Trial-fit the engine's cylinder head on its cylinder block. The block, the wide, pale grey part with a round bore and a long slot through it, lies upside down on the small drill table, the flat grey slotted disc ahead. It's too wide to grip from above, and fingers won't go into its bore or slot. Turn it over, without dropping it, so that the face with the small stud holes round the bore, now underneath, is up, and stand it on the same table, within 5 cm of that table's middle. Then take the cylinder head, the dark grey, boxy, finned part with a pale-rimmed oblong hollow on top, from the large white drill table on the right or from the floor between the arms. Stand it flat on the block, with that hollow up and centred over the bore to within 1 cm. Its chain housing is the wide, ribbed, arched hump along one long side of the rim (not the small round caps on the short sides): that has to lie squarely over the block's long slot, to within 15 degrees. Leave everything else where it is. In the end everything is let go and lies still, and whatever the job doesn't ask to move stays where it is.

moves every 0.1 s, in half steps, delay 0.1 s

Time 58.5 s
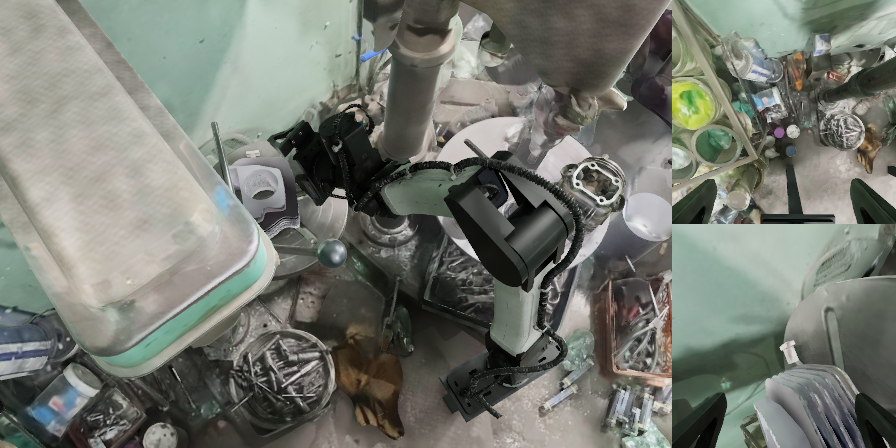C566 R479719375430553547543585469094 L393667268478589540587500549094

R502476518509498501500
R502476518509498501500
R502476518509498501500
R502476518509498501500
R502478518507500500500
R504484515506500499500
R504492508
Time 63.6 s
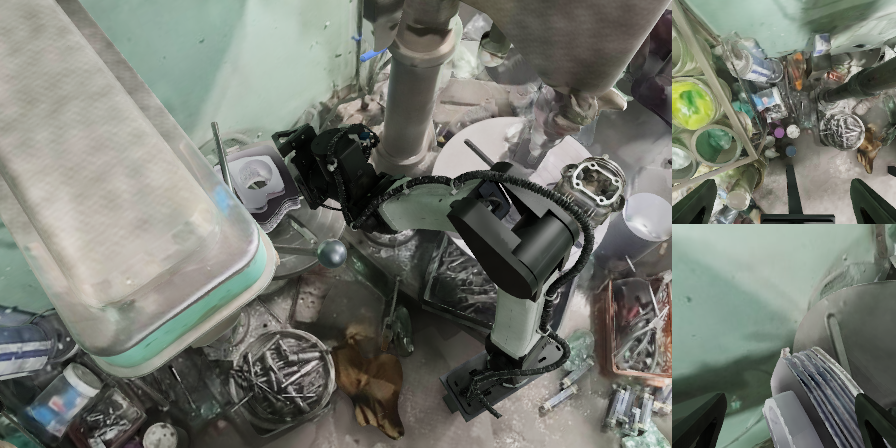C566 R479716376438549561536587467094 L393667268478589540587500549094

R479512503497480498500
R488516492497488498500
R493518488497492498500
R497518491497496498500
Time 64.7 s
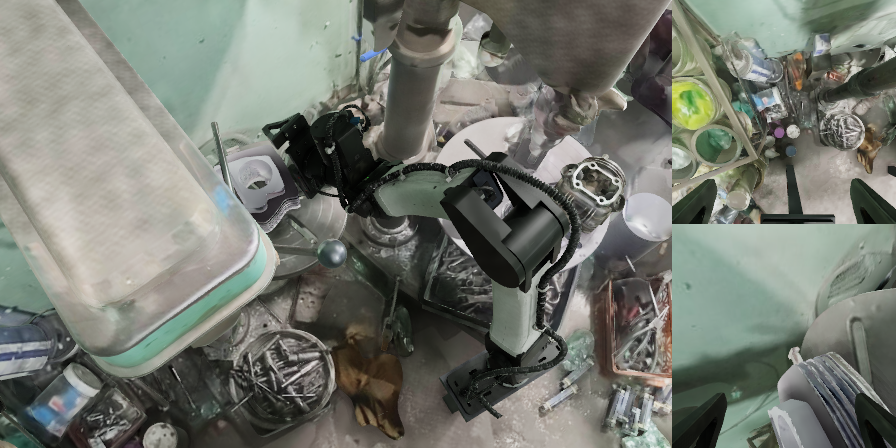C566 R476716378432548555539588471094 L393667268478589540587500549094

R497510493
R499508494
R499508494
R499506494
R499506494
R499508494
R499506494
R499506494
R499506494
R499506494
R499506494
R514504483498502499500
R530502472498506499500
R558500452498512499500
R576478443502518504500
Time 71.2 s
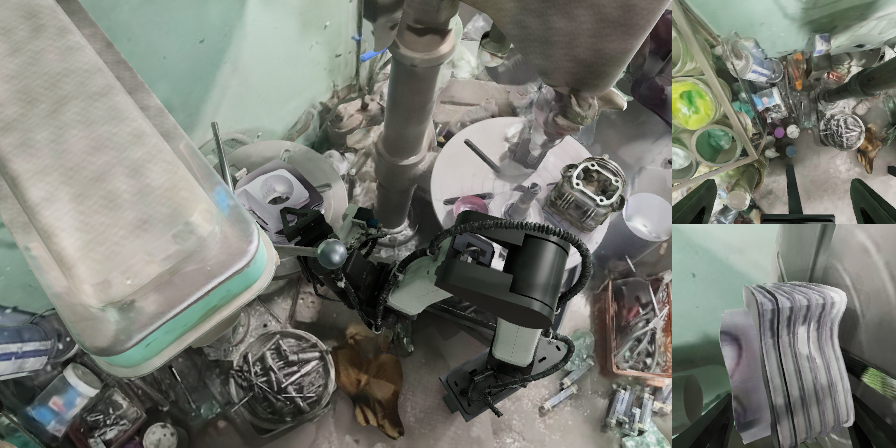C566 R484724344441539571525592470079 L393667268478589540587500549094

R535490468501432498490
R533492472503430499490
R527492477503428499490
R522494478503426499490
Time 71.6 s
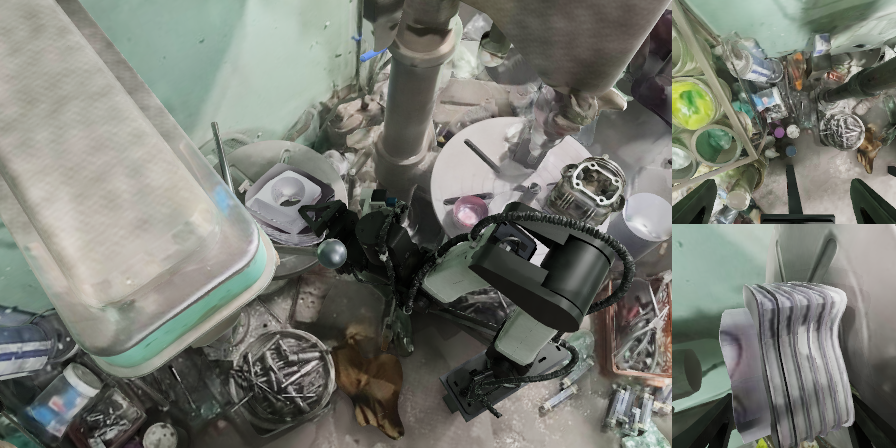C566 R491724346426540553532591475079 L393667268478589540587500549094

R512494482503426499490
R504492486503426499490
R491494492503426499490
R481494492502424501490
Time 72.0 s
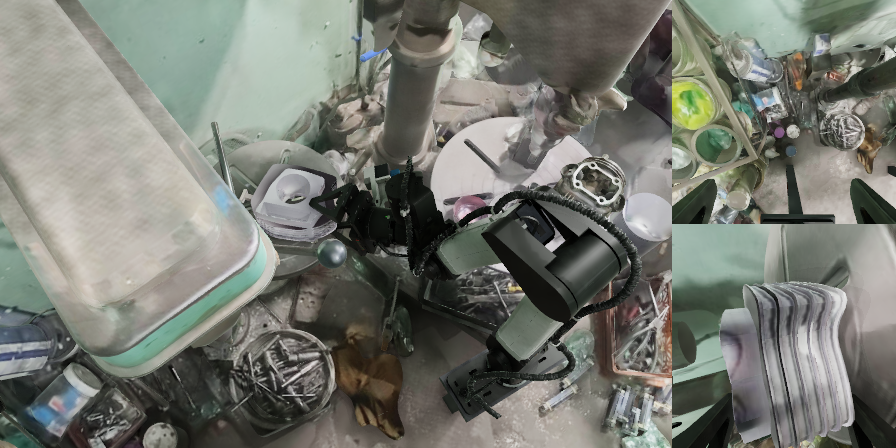C566 R496723350414541531538591484079 L393667268478589540587500549094

R469494489502424501490
R465496484502424501490
R461496476502426501490
R461498472499428502490
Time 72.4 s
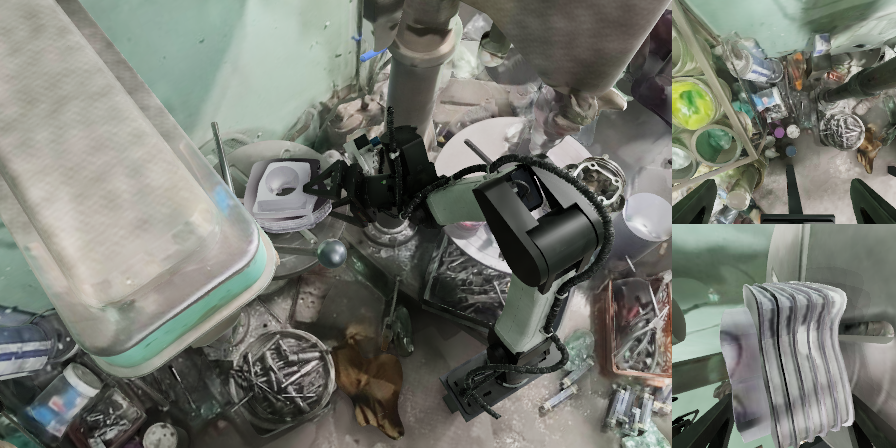C566 R493723358410543506542591497079 L393667268478589540587500549094

R471498461498440503490
R479500455495450504490
R490500446495464504490
R496502445494470506490
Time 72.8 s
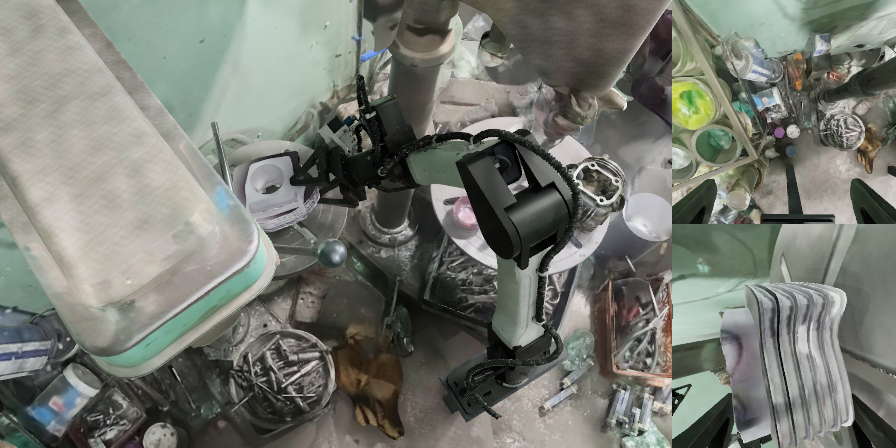C566 R488723361411544488543590507078 L393667268478589540587500549094

R498502441494476506490
R498500446494478506490
R497500450494480506490
R496500452494482506490
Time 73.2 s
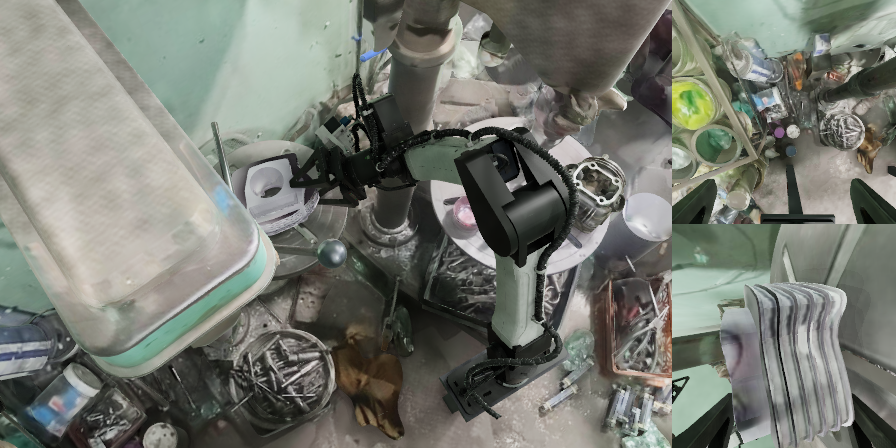C566 R488723360411544485543590509078 L393667268478589540587500549094

R494500455494482506490
R495500456494484506490
R495500456494484506490
R495498456494484506490
R494500455494484506490
R495498456494484506490
R495500456494484506490
R495500456494484506490
R495500456494484506490
R494500455494484506490
R500500500500500500490
hold
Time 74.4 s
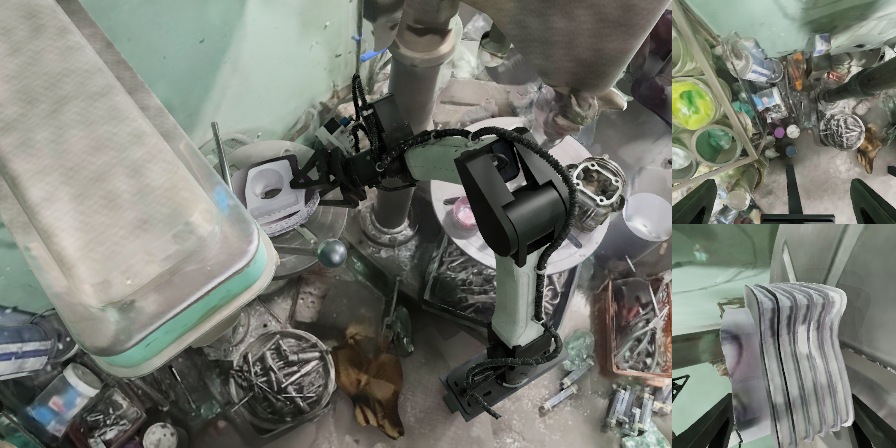C566 R488723360411543484543590509078 L393667268478589540587500549094

hold
R498500496
R496504495
R498508496499498504490
R498512496498498506490
R498516496500498507490
R498514496
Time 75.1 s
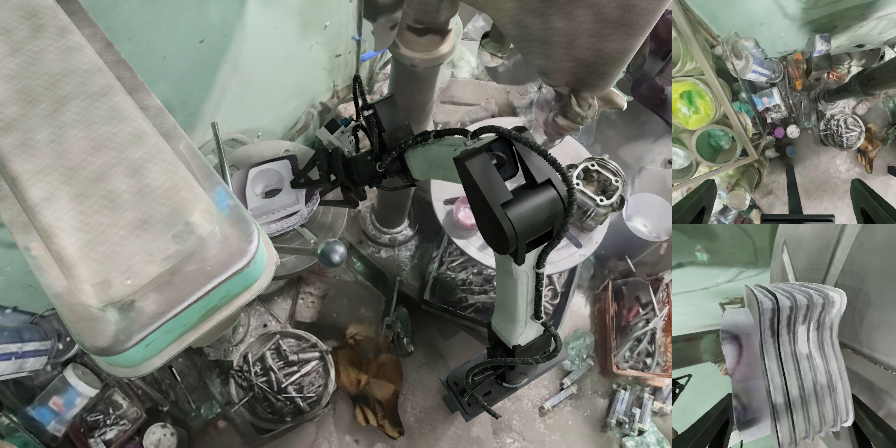C566 R488723360411542483541591508078 L393667268478589540587500549094

R499512494
R497510493
R497510493
R497510493502500501514
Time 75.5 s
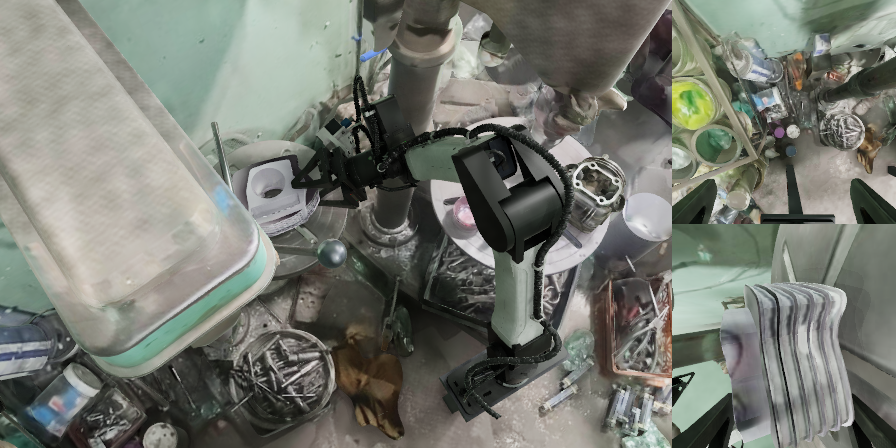C566 R488724360410540483540591507078 L393667268478589540587500549094

R499510494
R502506497502504501514
R509500494500506500500
R521494494498512499500
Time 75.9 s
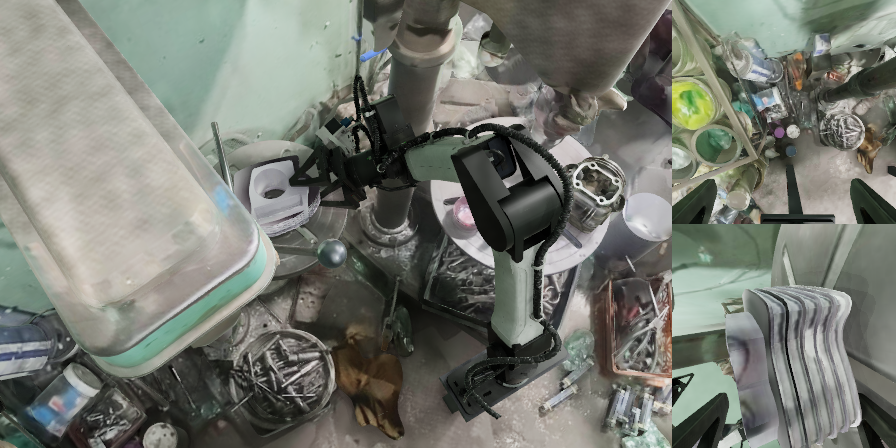C566 R488724361410540484539592508092 L393667268478589540587500549094

R533488493499520497500
R545478487497534493500
R548466486498546492500
R538454482502560494500
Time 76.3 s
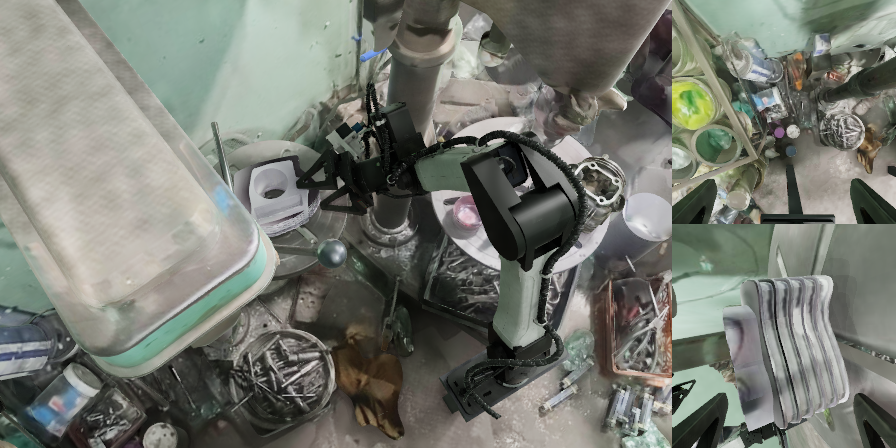C566 R492724358410542491542591502092 L393667268478589540587500549094

R527442484505568496500
R507436483510574499500
R489434481512576503500
R477442480513582506500
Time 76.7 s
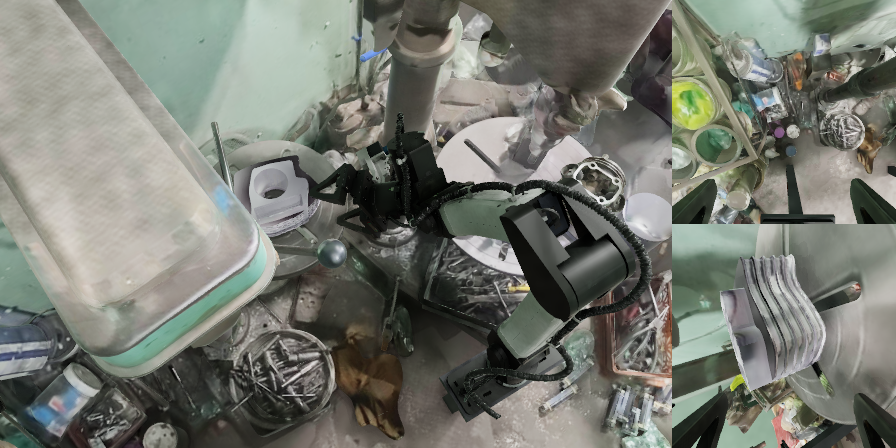C566 R497720351415550517549586487092 L393667268478589540587500549094

R478452483511588509500
R471456490511594512500
R471456497513598513500
R465456506513602516500
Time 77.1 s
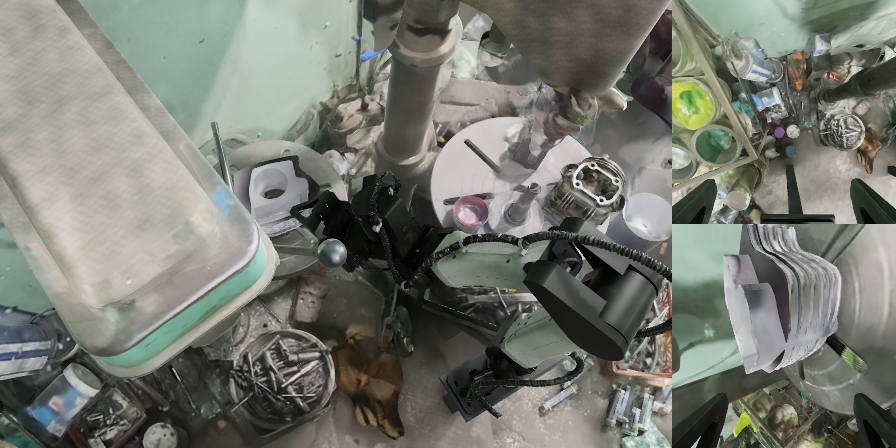C566 R489719341427554543547584474092 L393667268478589540587500549094

R457456514515604517500
R467462524513592516500
R488470521512578515500
R519480522508556510500
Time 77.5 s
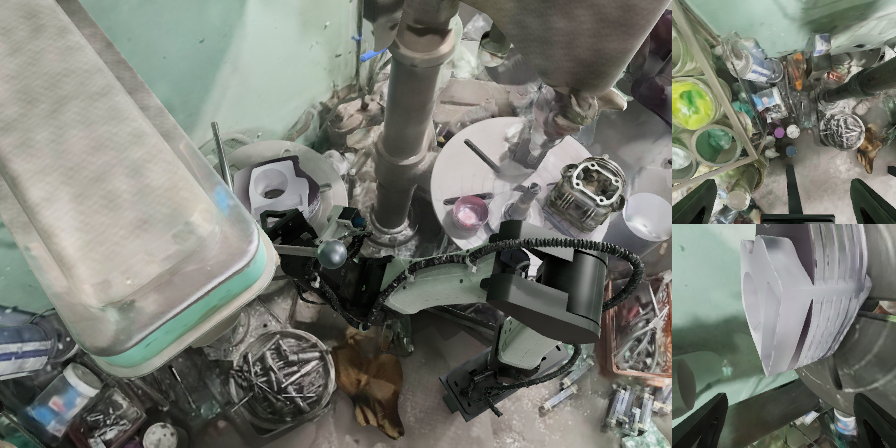C566 R477716338447549570532587463092 L393667268478589540587500549094

R525484517508536506500
R525488509505522503500
R514488504505512503500
R509488501503508502500
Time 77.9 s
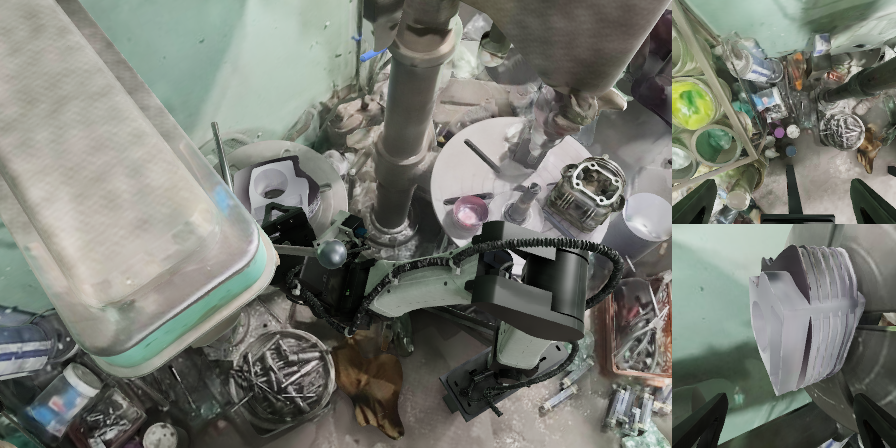C566 R478715340459546579524589460092 L393667268478589540587500549094

R506488499503506502500
R506486499503506502500
R504486498505506503500
R504486498505504503500
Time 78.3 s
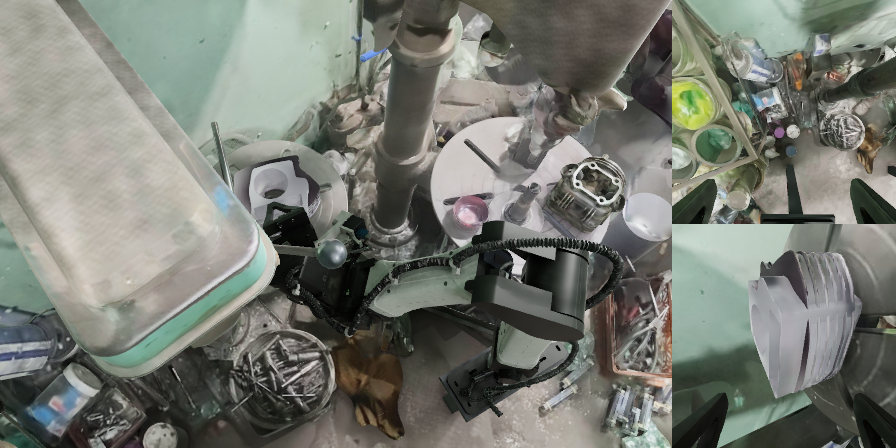C566 R479715341460546579524589460092 L393667268478589540587500549094

R503486499505504503500
R502486497505504503500
R502486497505504503500
R502486497505504503500
R502486497505504503500
R502486497
R501488498
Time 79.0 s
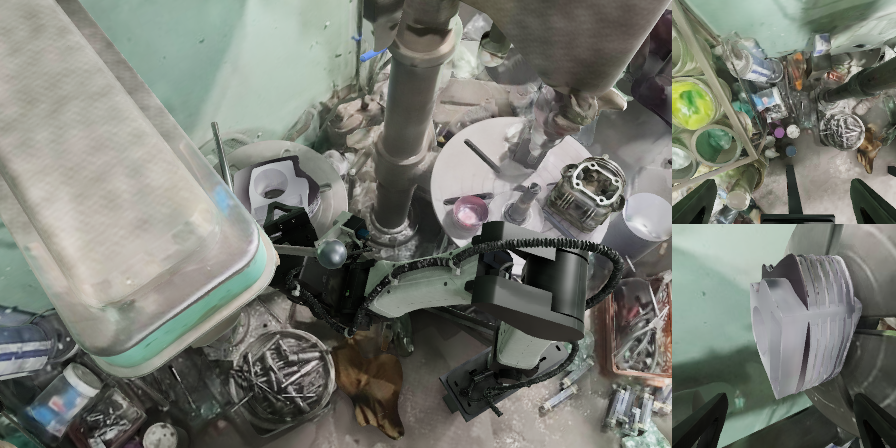C566 R479715341461546580524589461092 L393667268478589540587500549094

R501488498
R501488498
R501488498
R501488498
R501488498
R501488498
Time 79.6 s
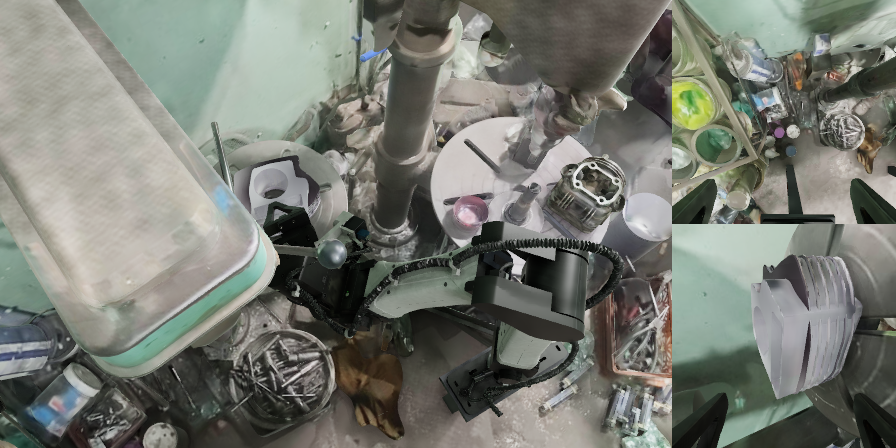C566 R479715341461545580523589461092 L393667268478589540587500549094

R499490497
R500490500
R500492500
R499492502
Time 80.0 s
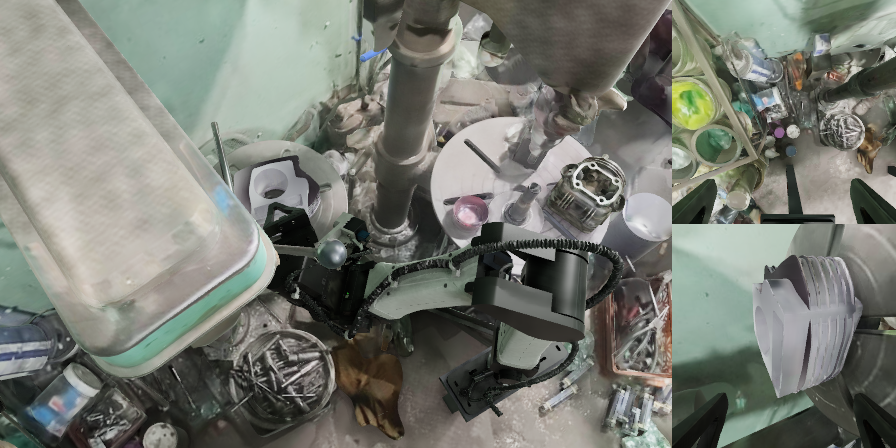C566 R479715340461545581523589462092 L393667268478589540587500549094

R499492502
R499492502
R499492502
R499492502
R499492502
R499492502
R499492502
R502504504504502505500
R504516508507502507500
R509536516512504508500
R517562518514506504500
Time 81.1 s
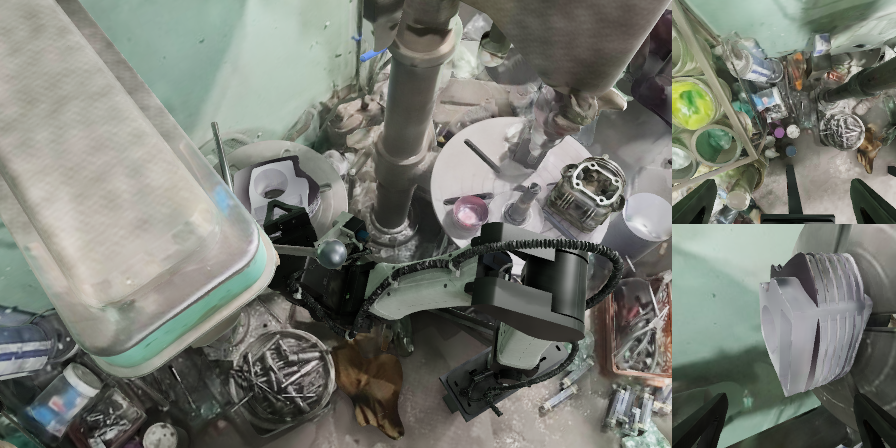C566 R479713341460541582518591463092 L393667268478589540587500549094

R512570522511504498500
R504556522508502498500
R497528529507502500500
R497518534
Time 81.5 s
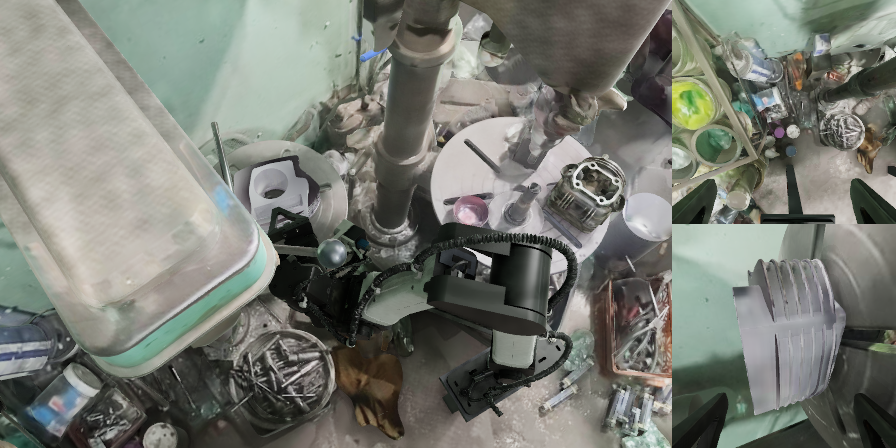C566 R479722342461538584517593466092 L393667268478589540587500549094

R496516536
R489512538
R483510537
R479510532501494496500
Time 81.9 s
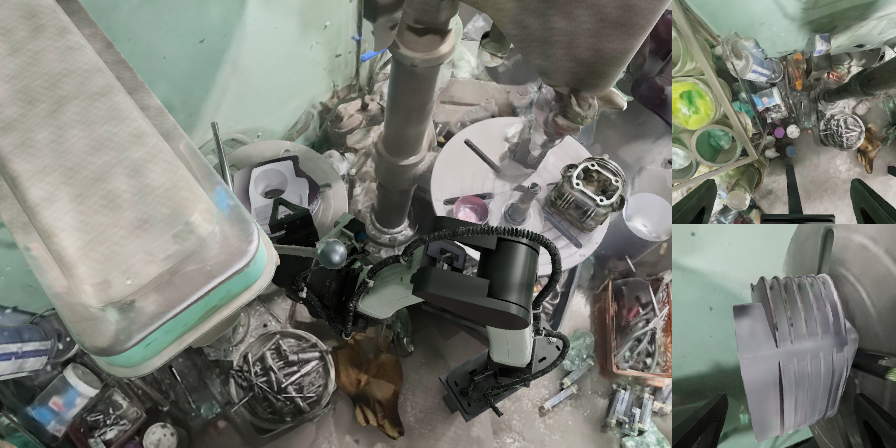C566 R479722348464535586514594468092 L393667268478589540587500549094

R482518519499492494480
R485522512498492496479
R489516509499494497476
R489508509500494500484
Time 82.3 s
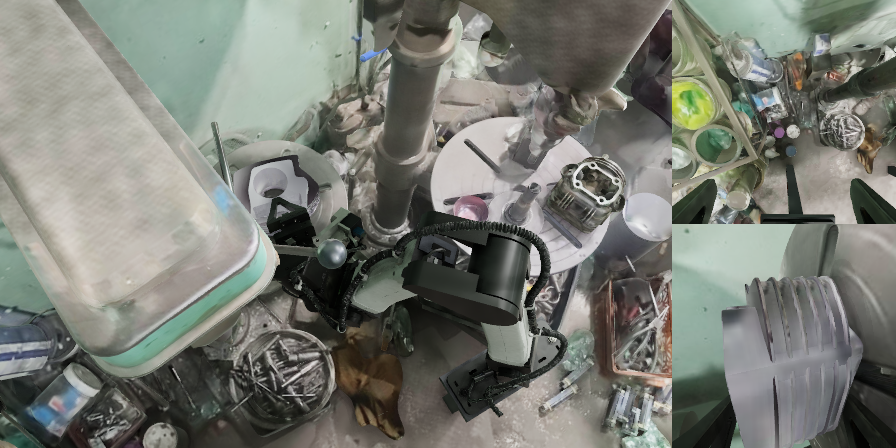C566 R478724350464537586517593467075 L393667268478589540587500549094

R489508509500494500460
R489508509500494500460
R489508509500494500460
R489508509
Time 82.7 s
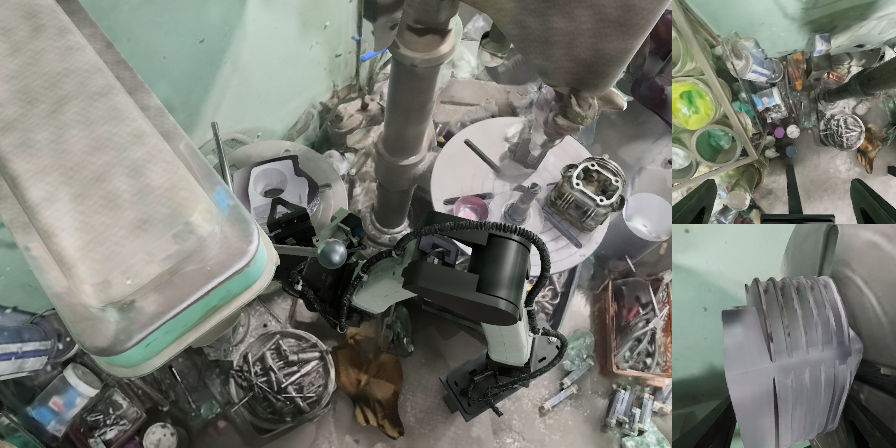C566 R478724350464537586517593467075 L393667268478589540587500549094

R490508508
R493508507
R496508502
R500508500
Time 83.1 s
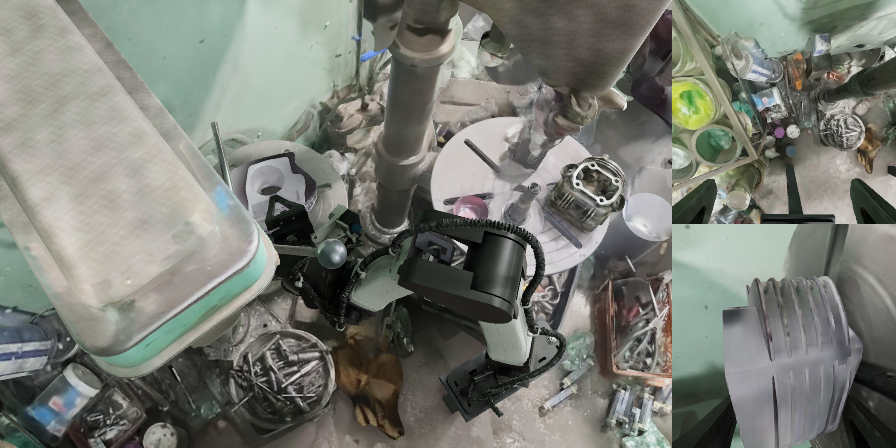C566 R477724351462535586517593469075 L393667268478589540587500549094

R500508500
R501508498
R501508498
R501508498
R501508498
R501508498
R501508498
R501506498
R501506498
R501506498
R504486501500496500490
R506466502500494500490
R516412506502484501490
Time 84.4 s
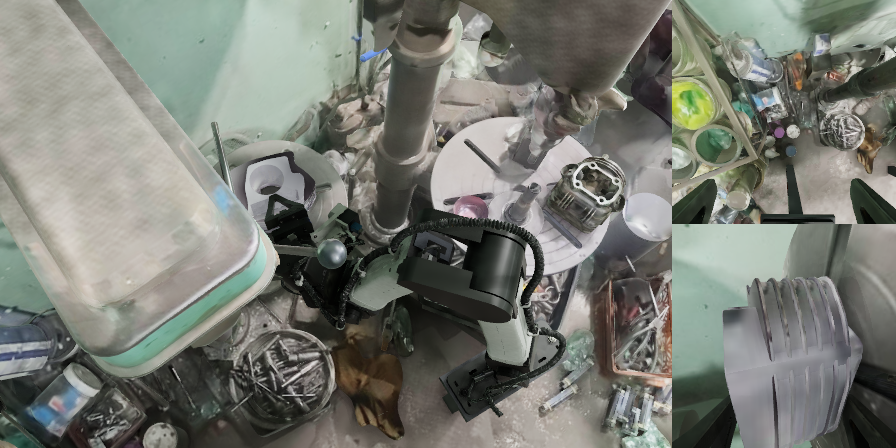C566 R477724351462535585517593469075 L393667268478589540587500549094

R523362508505478503490
R532318507513468502490
R528280509524464507490
R522256514541452508490
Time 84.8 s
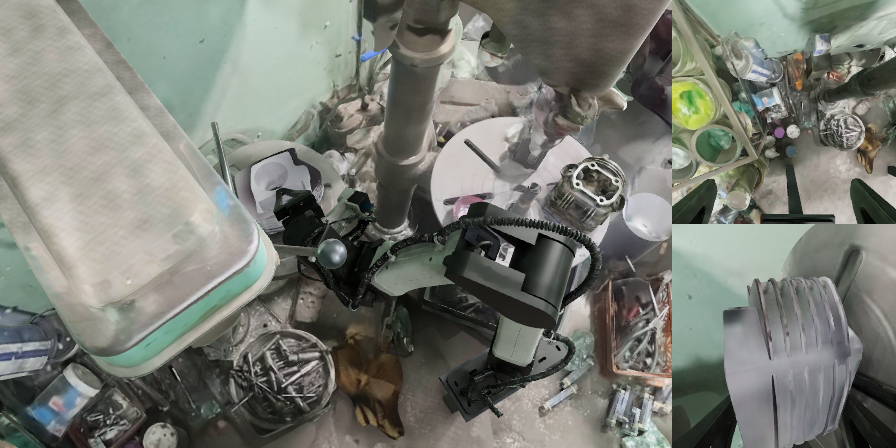C566 R482720352456548575533587464075 L393667268478589540587500549094

R517244518552442508490
R514244519563432503490
R509244516570424499490
R487254508587422493490
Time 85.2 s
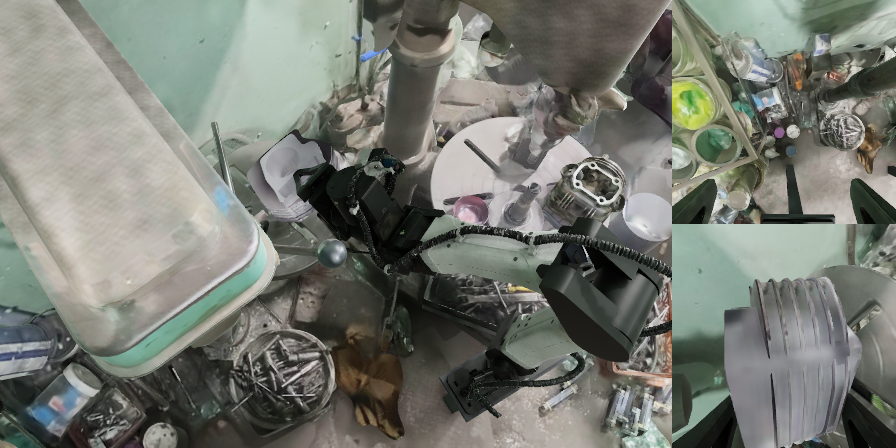C566 R492707355445555562554581477074 L393667268478589540587500549094

R470258502602420491490
R452276500621422487490
R441290495633424485490
R440296501643428484490
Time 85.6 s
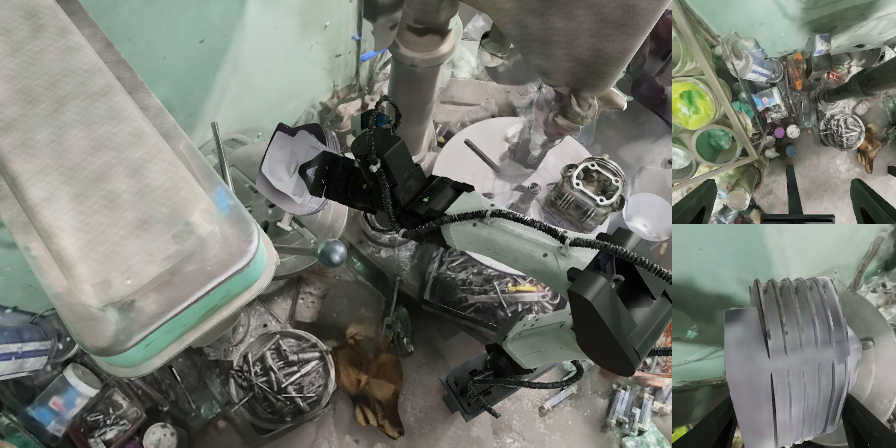C566 R495701356437559551574565517074 L393667268478589540587500549094

R438298510649432486490
R433298513651434485490
R426298513653432486490
R421296515654432489490
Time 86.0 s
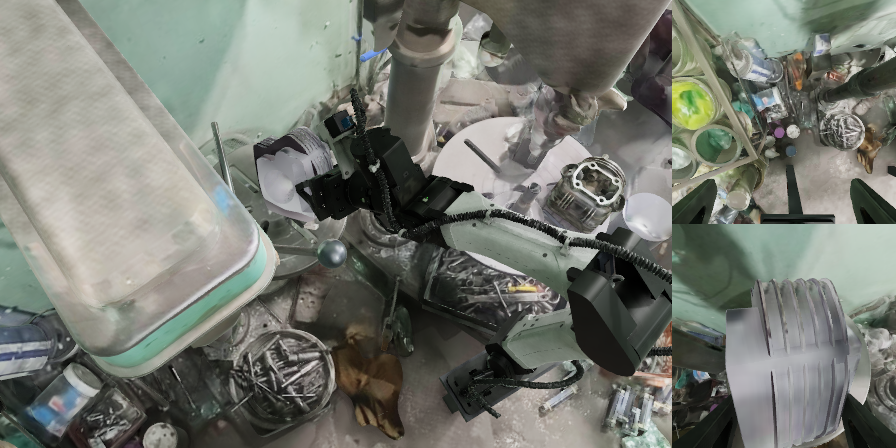C566 R494702354435558548571525566074 L393667268478589540587500549094

R418290518656432493490
R418282522656430496490
R415276523657430499490
R414272522657430499490
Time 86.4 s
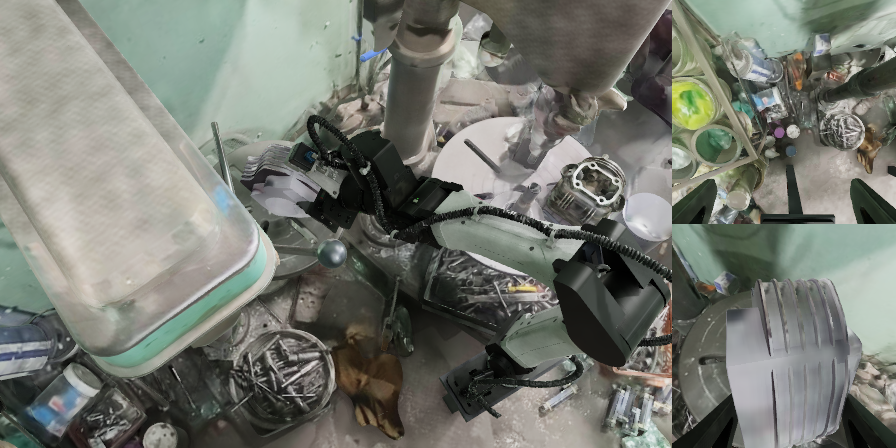C566 R492705355433559546538474589074 L393667268478589540587500549094

R413274519657428499490
R412276516655428498490
R415280513654428496490
R419286506646438511490
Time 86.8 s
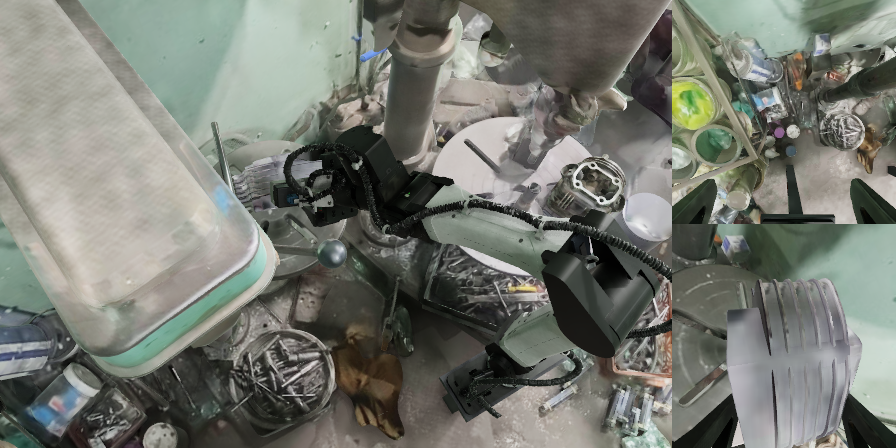C566 R488703356430557544490432573074 L393667268478589540587500549094

R423292500640446524490
R434302487625462554490
R446318476612476581490
R458338470594484594490
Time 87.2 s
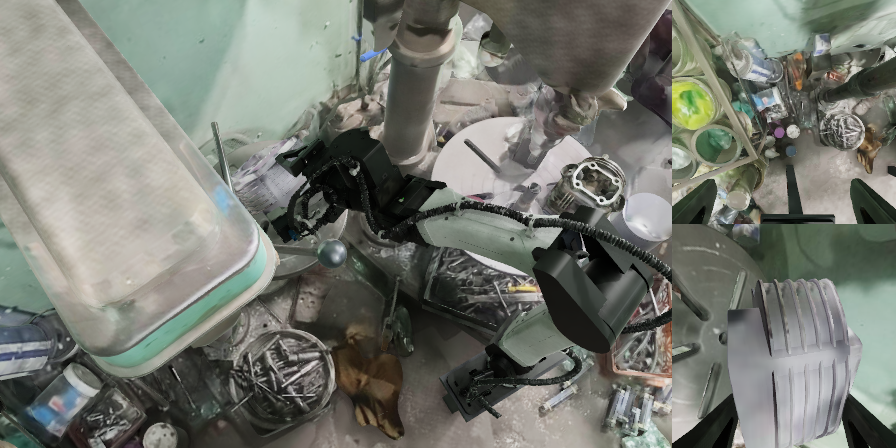C566 R484702356425548544465413535074 L393667268478589540587500549094

R463344468586490602490
R461346472582492605490
R463350473578492607490
R468382476571494595490
